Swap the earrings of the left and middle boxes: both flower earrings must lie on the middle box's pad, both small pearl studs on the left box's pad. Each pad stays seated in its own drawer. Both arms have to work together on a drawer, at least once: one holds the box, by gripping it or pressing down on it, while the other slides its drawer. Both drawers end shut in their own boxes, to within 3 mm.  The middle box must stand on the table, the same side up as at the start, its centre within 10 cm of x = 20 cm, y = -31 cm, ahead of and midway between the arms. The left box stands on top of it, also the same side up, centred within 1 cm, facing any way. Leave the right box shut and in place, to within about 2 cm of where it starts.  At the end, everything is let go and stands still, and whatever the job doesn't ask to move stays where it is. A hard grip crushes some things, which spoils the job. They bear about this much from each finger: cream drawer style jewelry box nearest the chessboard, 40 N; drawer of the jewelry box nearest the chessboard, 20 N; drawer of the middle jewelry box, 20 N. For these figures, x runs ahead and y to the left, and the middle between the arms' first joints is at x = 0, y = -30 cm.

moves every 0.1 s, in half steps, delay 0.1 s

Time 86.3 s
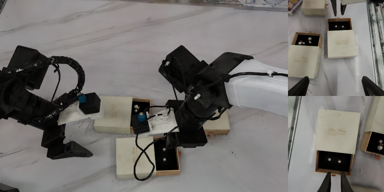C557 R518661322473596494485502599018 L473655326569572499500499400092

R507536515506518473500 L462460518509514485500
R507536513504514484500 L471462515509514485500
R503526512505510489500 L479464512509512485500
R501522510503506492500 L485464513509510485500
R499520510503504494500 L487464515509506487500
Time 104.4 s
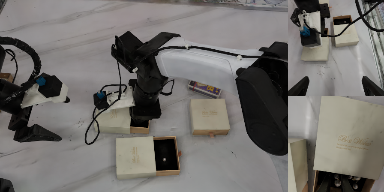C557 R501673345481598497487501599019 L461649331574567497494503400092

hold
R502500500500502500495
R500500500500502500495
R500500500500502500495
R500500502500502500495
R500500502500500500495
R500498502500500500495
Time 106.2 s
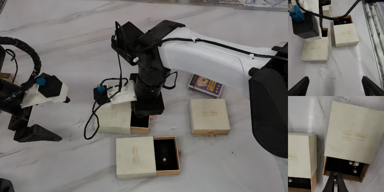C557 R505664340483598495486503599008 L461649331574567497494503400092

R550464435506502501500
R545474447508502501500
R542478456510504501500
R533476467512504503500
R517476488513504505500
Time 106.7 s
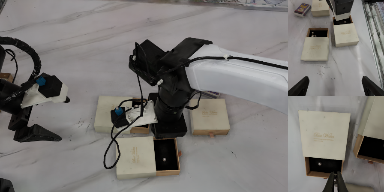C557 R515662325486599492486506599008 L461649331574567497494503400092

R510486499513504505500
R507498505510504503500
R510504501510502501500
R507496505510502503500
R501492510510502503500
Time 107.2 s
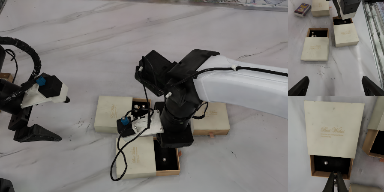C557 R517666323486599492486506599008 L461649331574567497494503400092

R499490512511502505500
R499492512510502503500
R503498510510502503500
R501498512510502501500
R501494512508502501500
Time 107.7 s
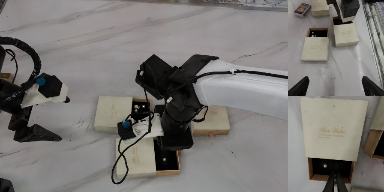C557 R517668323485599493486505599008 L461649331574567497494503400092

R499488512508502501500
R501488512508502501500
R501488510508502501500
R503488510508502501500
R503488510506502501500
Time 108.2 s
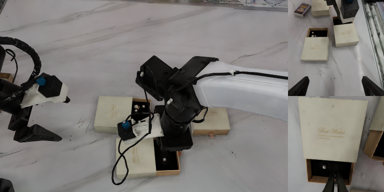C557 R516668323485599494486504599008 L461649331574567497494503400092

R503488508506502499500
R503486508506502499500
R503488508506502499500
R503486510506502499500
R503486510506502499500
R503486510506502499500
R503486508506502499500
R503494508506502499500
R501504508506502501500
R499510508506502501500
R499518506506502499500
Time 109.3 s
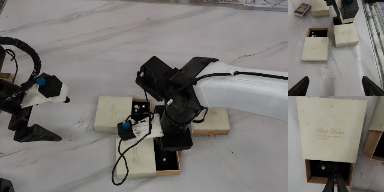C557 R516669323484599495486503599007 L461649331574567497494503400092

R497518506
R497522506
R499520506
R501516506
R501510506
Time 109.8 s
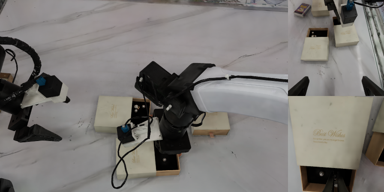C557 R516672324484599496486502599007 L461649331574567497494503400092

R503510506
R505508506504502498514
R504508504502502498512
R504506504502502498507
R504504504
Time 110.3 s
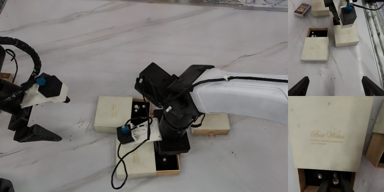C557 R515673324484599496486501599019 L461649331574567497494503400092

R504504504
R504504504
R504474504
R504442504
R502430504
R501426508
R509440489506504501500
R516454474504508502500
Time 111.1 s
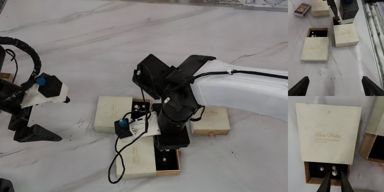C557 R515666324484599496486502599019 L461649331574567497494503400092

R514466477504508502500
R516484476504508500500
R516498480504508500500
R516502480504508500500
R509496487506508501500
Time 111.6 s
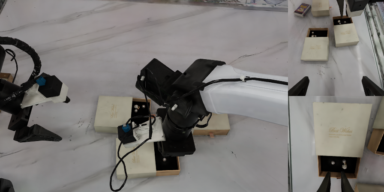C557 R518665318486599495489504599019 L461649331574567497494503400092

R500492500508506503500
R498496504508506503500
R501500506508504503500
R501504506506504503500
R501500508506502503500
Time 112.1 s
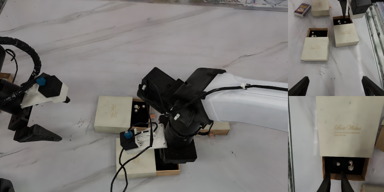C557 R518667316486599495491504600019 L461649331574567497494503400092

R499494510506502503500
R499492508506502503500
R501492508506502501500
R501492506506502501500
R501490506
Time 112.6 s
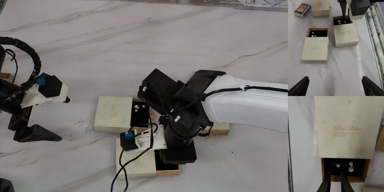C557 R518668316485599496492503600019 L461649331574567497494503400092

R501490506
R501492506
R501492508
R501492508
R503492506
R503490506
R503492506
R503490506
R499500508
R495508509
R495514507
R497520506
R501522506
R501522508
R501516508
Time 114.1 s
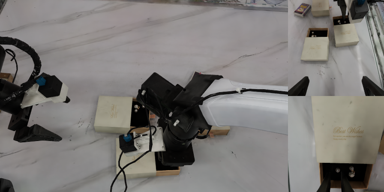C557 R517671316484599496491502600019 L461649331574567497494503400092

R501516508
R501516508
R501514506
R501510508
R501506508
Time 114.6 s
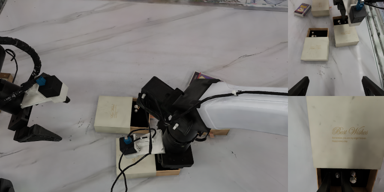C557 R517673317484599497491502600019 L461649331574567497494503400092

R503504506
R503502506
R505502506
R505502506
R505502506
R503502506
R505502506
R502502504
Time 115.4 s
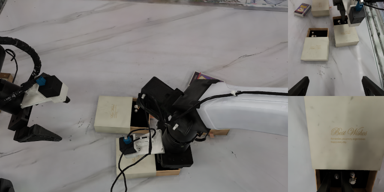C557 R517673317484599497492501600019 L461649331574567497494503400092

R502502504
R502502504
R502502504
R502502504
R502502502
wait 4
R500500500500500500495
R500500500500500500495
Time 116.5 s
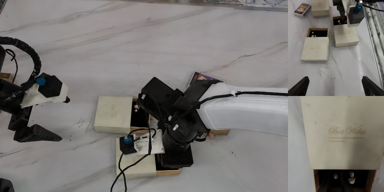C557 R517674317484599498492500600018 L461649331574567497494503400092

R500500500500500500495
R500500500500500500495
R500500500500500500495
R500500500500500500495
R500500500500500500495
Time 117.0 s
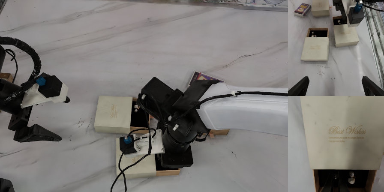C557 R517674317484599498492500600007 L461649331574567497494503400092

R500500500500500500495
R500500500500500500495
R500500500500500500495
R500500500500500500495
R500468500500500500508
R500436500
R493410513
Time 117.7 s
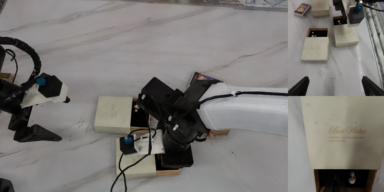C557 R518673317486599497492502600007 L461649331574567497494503400092

R483390530502502504500
R475412551502506504500
R474446561500510500500
R475482571496512496500
R487502551493508493500
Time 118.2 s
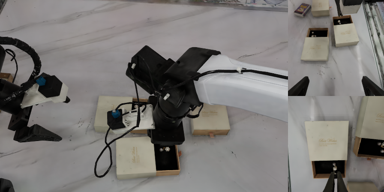C557 R510659327482598501495498600007 L461649331574567497494503400092

R483500554496508496500
R479490556498510498500
R470486565500510500500
R476490561500510500500
R491492535498506498500
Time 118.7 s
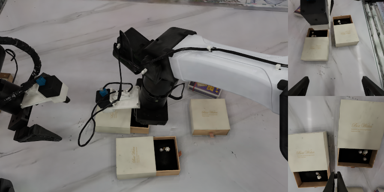C557 R504661338484599501500499600007 L461649331574567497494503400092

R498502524498506498500
R502508520
R498512522
R496510522
R496506520
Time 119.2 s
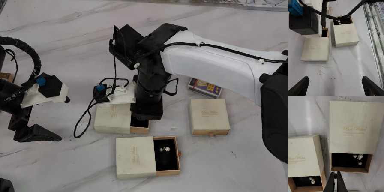C557 R503664340486599498502502600007 L461649331574567497494503400092

R494504521
R496506518502504504500
R498512516
R499514514
R503510512
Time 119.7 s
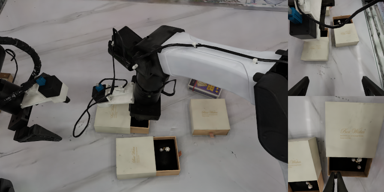C557 R502665342485599500503501600007 L461649331574567497494503400092

R505508510
R505506508
R507504507
R507504507
R507504507
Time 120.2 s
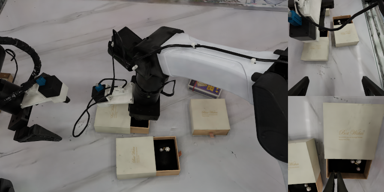C557 R502666342485599500503500600007 L461649331574567497494503400092

R507504507
R507504507
R507504505
R505504506
R502504502
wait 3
R500512502
R500520502
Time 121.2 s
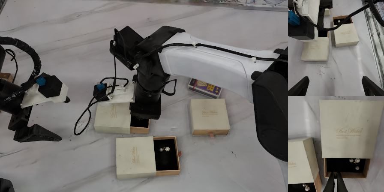C557 R503666343485599500504500600007 L461649331574567497494503400092

R500528504
R498532504500502500500
R497524506
R495518507
R495510507
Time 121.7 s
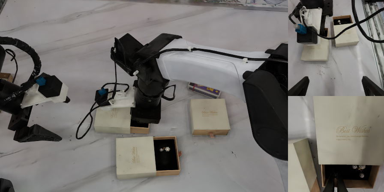C557 R503672343486599499504501600007 L461649331574567497494503400092

R496508504
R498506504502500502514
R500504502500500502513
R500500502500500502508
hold
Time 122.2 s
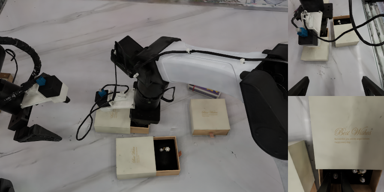C557 R503673343485599500505501600019 L461649331574567497494503400092

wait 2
R498466500
R498436500
R498424500
R496422502
R499438512501500508512
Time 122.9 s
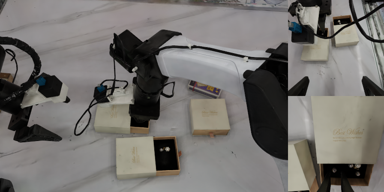C557 R502668344485599500505501600019 L461649331574567497494503400092

R498450522501500512512
R493460535504500518507
R489470535504498522500
R483478530504494522500
R478480526504494520500
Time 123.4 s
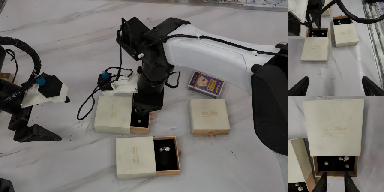C557 R504666349480598500508502600030 L461649331574567497494503400092

R480484518504494516500
R481490512503494512500
R483498510503494510500
R485504507503494508500
R487510507503494506500
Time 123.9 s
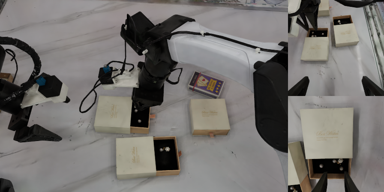C557 R502665352475597501507501600030 L461649331574567497494503400092

R490510503500494504500
R492508501500496504500
R494502499
R494500499
R494498501
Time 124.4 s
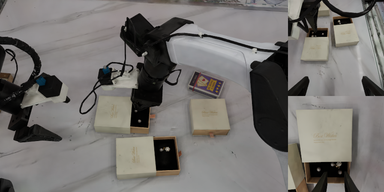C557 R502667352474597502507500600030 L461649331574567497494503400092

R494496501
R494496499
R494496499
R494496499
R494496499
R494496499
R494496499
R494496499
R494506499500494502500
R494516501500494502500
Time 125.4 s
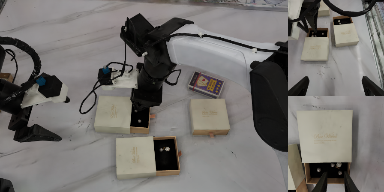C557 R501667352473596501506500600030 L461649331574567497494503400092

R496522500
R498528498
R498526498
R498522500
R498516502
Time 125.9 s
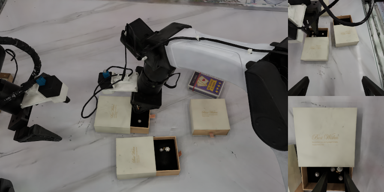C557 R501671352473596501505500600030 L461649331574567497494503400092

R498518500
R498520500
R498518500
R498512500
R498506500
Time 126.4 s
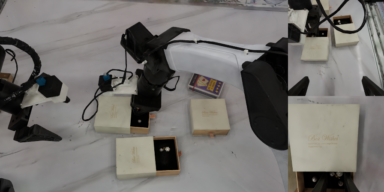C557 R501673352473596501505500600030 L461649331574567497494503400092

R500504498
R500504498
R500504498
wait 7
R500502498498500500495
R500502498500500500495
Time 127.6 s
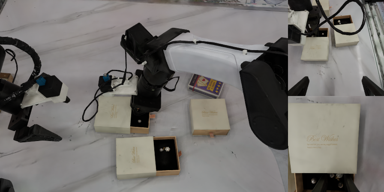C557 R501673352473596501504500600029 L461649331574567497494503400092

R500500498500500500495
R500500500500500500495
R500500500500500500495
R500500500500500500495
R500500500500500500495
